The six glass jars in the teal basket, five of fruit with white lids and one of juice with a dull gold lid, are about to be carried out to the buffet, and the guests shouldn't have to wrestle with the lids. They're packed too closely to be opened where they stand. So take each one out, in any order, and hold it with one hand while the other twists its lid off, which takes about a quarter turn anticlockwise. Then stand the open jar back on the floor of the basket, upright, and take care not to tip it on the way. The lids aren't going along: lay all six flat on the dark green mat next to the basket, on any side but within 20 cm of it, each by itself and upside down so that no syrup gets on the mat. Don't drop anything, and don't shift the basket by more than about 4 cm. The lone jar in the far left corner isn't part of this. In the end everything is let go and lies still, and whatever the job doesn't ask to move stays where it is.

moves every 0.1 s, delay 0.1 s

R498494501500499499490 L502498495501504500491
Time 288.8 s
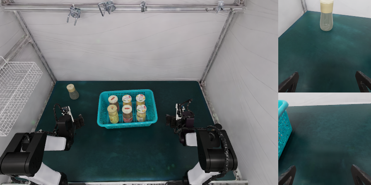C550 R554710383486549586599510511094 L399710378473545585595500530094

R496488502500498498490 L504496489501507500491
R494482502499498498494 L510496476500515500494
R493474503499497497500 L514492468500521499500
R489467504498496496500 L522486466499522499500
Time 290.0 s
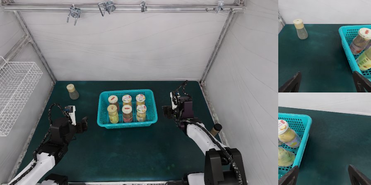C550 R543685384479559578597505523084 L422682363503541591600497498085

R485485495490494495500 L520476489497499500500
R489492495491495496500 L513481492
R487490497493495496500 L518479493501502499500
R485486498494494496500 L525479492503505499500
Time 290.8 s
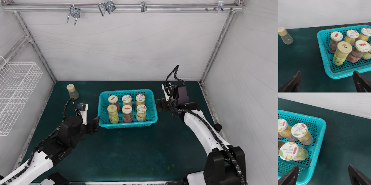C550 R533676383474568568594502533084 L440674357515543589599498484085

R476484500493492495500 L535495489504513497500
R471485501494491495500 L538501488505516497500
R469488500493491495500 L540507487505519496500
R472493499493492495500 L535508489504517497500
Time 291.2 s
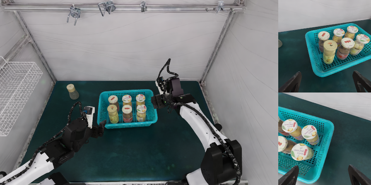C550 R524671384471573562591501541084 L451676353528542586595498470085

R470498499493492495500 L537507488505519496500
R469502499493492495500 L540506487507521495500
R472502499494492496500 L536506488507520495500
R472503499495492496500 L538506487507521495500
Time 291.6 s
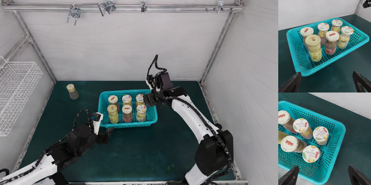C550 R513671385469578554587501549084 L460684348544542579588497453085

R473502499495492496500 L541503486507522494500
R476500500496493496500 L537500487507520494500
R479500500497494497500 L538502485507521493500
R483501499498495498500 L540501484508522492500
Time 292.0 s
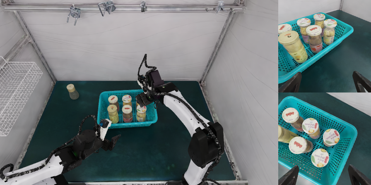C550 R505673385467582547583501555084 L471691343560541569577496436085

R487500499499496498500 L537500486508521493500
R491495499504497502500 L538500484508522493500
R495491498510498504500 L540497483509523491500
R498489498511499505500 L536496484509521491500
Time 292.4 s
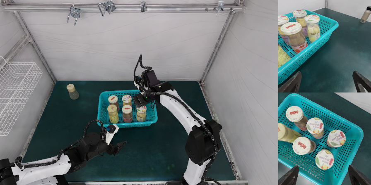C550 R503675384467582547582501557084 L479697339571540558565496424085

R499488496510499505500 L538497482509522491500
R498485499509499504500 L540495481510523490500
R498489499507499503500 L537492483509521490500
R498493500504499502500 L538493482509522490500
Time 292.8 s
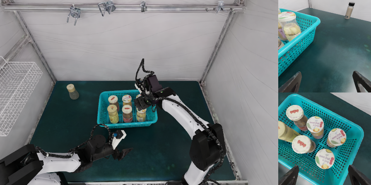C550 R504676382465579550582500557084 L489704334581539544549496413085

R497493501502499502500 L540490482510522489500
R496492501502499503500 L540490483510522489500
R496492501502499503500 L539487485510520489500
R496492501502499502500 L535483488510518488500
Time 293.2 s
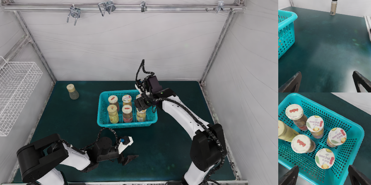C550 R504677382465579550582500557084 L498710329589536528531497405085

R496492501502499502500 L531484489509516489500
R496492501502499502500 L526486490507514491500
R496492501502499502500 L521487491507512492500
R496492501502499502500 L518488493506510493500
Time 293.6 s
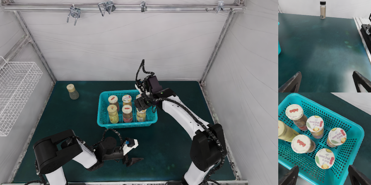C550 R504677382465579550582500557084 L504710327593532520521498402085

R496492501502499502500 L515492494504508495500
R497492501502499502500 L513494495503506496500
R497492501502499502500 L512495496503505496500
R497492501 L508494497502504496500
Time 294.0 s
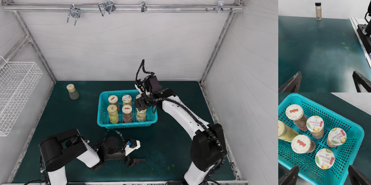C550 R504677382465579550582500557084 L506712326593532516518498402085

R497492501 L504492499502502496500
R497493501 L504488499502502496500
R497493501 L504488499502502496500
R497493500 L504488499502502496500
R497493500 L504488499502502496500
R497493500 L504488499502502496500
R497493500 L504489499502502496500
R497493500 L503489500502501496500
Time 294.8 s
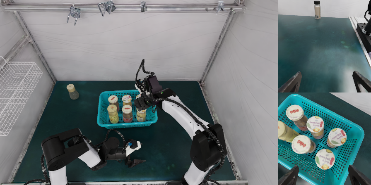C550 R504677382465579550582500557084 L507712325594531515517498401085

R498493500 L503490500502501496500
R498493500 L503491500502501497500
R499493501 L502492500502501497500
R499493501 L502493500
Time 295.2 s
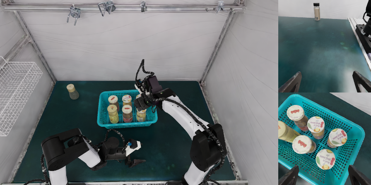C550 R504676382464579550582501557084 L507711325594530515516498401085

R499493501 L502493501
R499493501 L502493501
R499493501 L502494501
R499494501 L502494501
R499495501 L502494501
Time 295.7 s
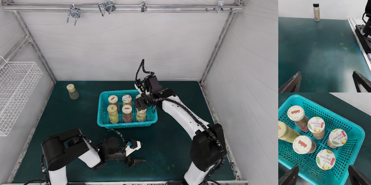C550 R503676383464578551582501557084 L507711325594530515516498401085

R500496500 L502494501
R500497500 L502494501
R500497500 L502494501
R500497500 L502495501
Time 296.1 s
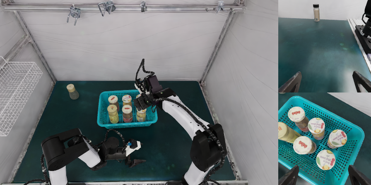C550 R503676383464578551582501557084 L507711325595529515516499401085

R500497500 L501496501
R500497500 L501497501
R500497500 L501497501
R500498500 L501497500
L501497500
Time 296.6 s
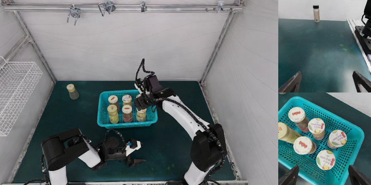C550 R503675383464578551582501557084 L507710325595529515515499401085

L501497501
L500497501
L501497501
R500506504501500502500 L501497501
R500512507503500503500 L501498501
R499528509503500503500 L500498501
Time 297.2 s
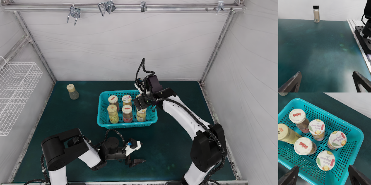C550 R502674384462576553581501558084 L507710325595529515515499401085

R500544509502499502500 L501498501
R500546509 L501498500
R501543510504500503500 L501498500
R501541510506500504500 L500498501
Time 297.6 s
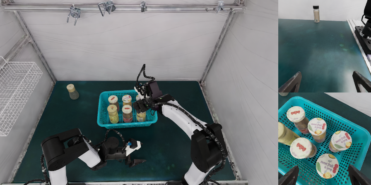C550 R501683385459573555581502559084 L507710325595528515515499401085

R503544506505500503500 L500498501
R504538505504501502500 L500498501
R503529506503501501500 L501498500
R504527504 L501498500
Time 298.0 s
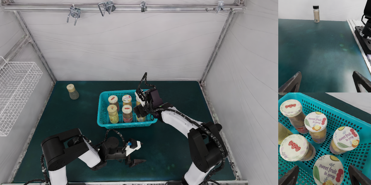C550 R501692385456568558580501559084 L507710325595528515515499401085

R505528502 L501498500
R507531499497501498500 L500498501
R507529498496501497500 L500498501
R508521498497501497500 L500498501
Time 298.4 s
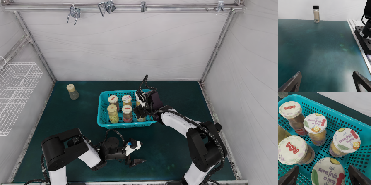C550 R501693385455566560580501559084 L507710325595528515515499401085

R509514498499502496500
R509514498498502496500
R509514498498502496500
R508514498498502497500
R508515498498502497500
R508514498498502497500
R509515498498502497500
R509515498498502497500
R508515498498502497500
R508515497498502497500
R509515497498502497500
R509515497498502496500
R508514498498502497500
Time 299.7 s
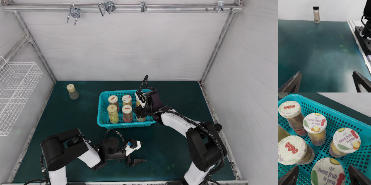C550 R501694385455566560581501559084 L507710325595528515515500401084

R508514498498502497500
R508514498498502497500
R508514498498502497500
R508514498498502497500
R507512498498502497500
R506509499499501498500
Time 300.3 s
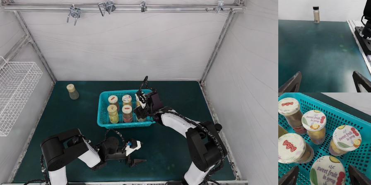C550 R502696385457567560581500559084 L507709325595528515515500401084

R504506501
R503505501
R503504501
R503504501
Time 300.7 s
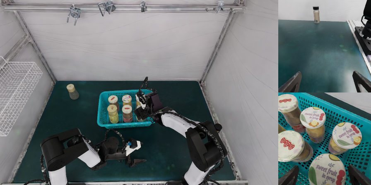C550 R502696385457567560581500558084 L507709325595528515515500401084

R503504501
R503504501
R503504501
R503504500
R502504500
R501503500
R500502500
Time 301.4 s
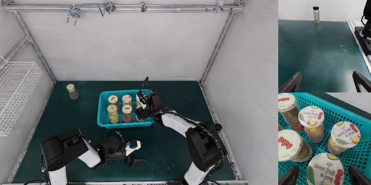C550 R503696385457567560581499558084 L507709325595528515515500401084

R500502500
R500502500499500499460
R500502500499500499460
R500502500499500499472
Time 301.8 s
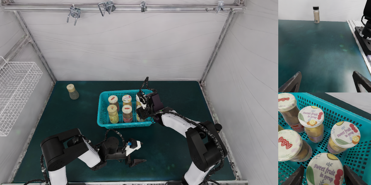C550 R503696385458567560581499558058 L507709325595528515515500401084

R499502500499500499480
R499502500499500499480
R499502500499500500480
R498488504502500501490
R496473509506500503490
R494463512508500504490
R495451511509500505490
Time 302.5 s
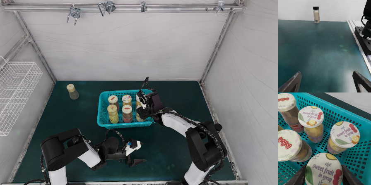C550 R503696385458568560581499558058 L507709325595528515515500401084

R495440510510500505490
R496426508510500505490
R495427509512499506490
R495419508512499506490
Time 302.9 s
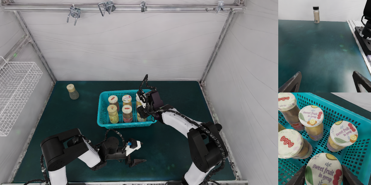C550 R504691384459570558581499558058 L507709325595528515515500401084

R496428506511498506490
R497426503509498505490
R497422501509497505490
R497416499509496506490
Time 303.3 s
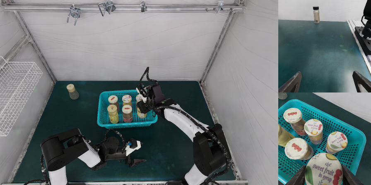C550 R504680384459570558581498558058 L507709325595528515515500401084

R496426500510496507490
R497427495510495507490
R499428490509495506490
R499429489509495506490
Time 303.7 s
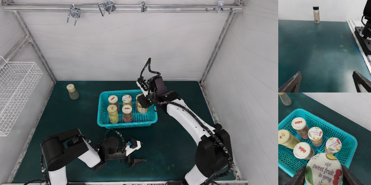C550 R505667383458570558580498560058 L507709325595528515515500401084

R503437479509494507490
R508449467509494507490
R509460464508494506490
R510470459507494505490
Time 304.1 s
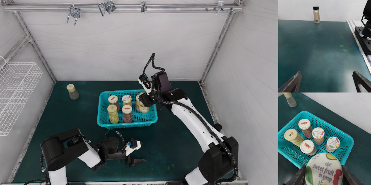C550 R508659376456568558578498562058 L507709325595528515515500401084

R509477460506494505490
R509480459506494505490
R510480458506493505490
R509478458506493506490
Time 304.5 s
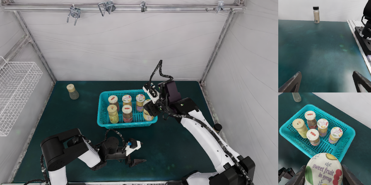C550 R514660361454569556576498565058 L507709325595528515515500401084

R509479458506493506490
R504480471506494506490
R504488472506494505490
R504495472506494505490
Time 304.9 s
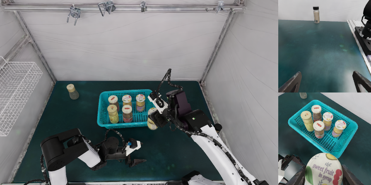C550 R518659351452569555573498568058 L507709325595528515515500401084

R506500467505493505490
R504504469508492507490
R501508474511491508490
R497506484511491508490
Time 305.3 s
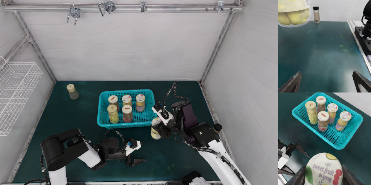C550 R523668340450569552571498571058 L507709325595528515515500401084

R494506492511492507490
R492504498512492508490
R491507498512492508490
R492512499511493508490
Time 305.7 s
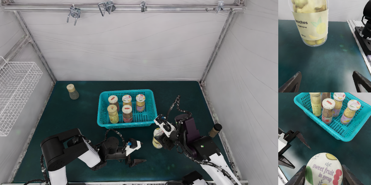C550 R525680334448569550568498573058 L507709325595528515515500401084

R490513502511493508490
R488501506512494508490
R487497509512495508490
R487493511512495508490
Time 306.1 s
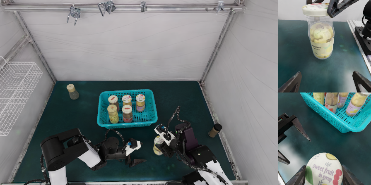C550 R526692332447570548566498575058 L507709325595528515515500401084

R487492510512495508490 L506500501498500499500
R488490508510495508490 L511501503497500497500
R489490507508496507490 L525504507498501493500
R491492506506497506490 L534512508498502491500
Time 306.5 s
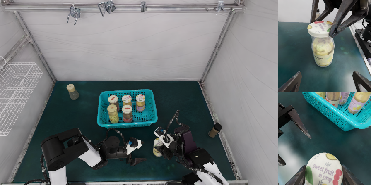C550 R526697332447569549566497575058 L511707327596524515516500401084

R491490506506497506490 L529514505498502493500
R493498502503497504490 L529511505499502491500
R495504499500498503490 L532507506500502490500
R495504499500498502490 L528509505500502491500
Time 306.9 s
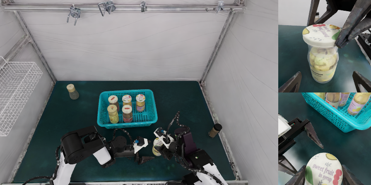C550 R525697332445567551565496576058 L523712331598515512513498401084

R496504498 L520512502499502495500
R497504497 L513512500498502497500
R497504497 L508511500498501499460
R497504497498498501490 L504513498498501500460
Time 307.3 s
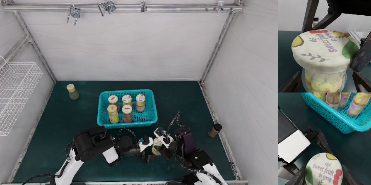C550 R525697333445566551565496576058 L528712332599510512512498401066

R496502494497490501490 L498517496498503503477
R494499492497481500490 L497522494497507505483
R493498491497473500490 L497521493497510505483
R492497489498468500490 L498521489498514505483
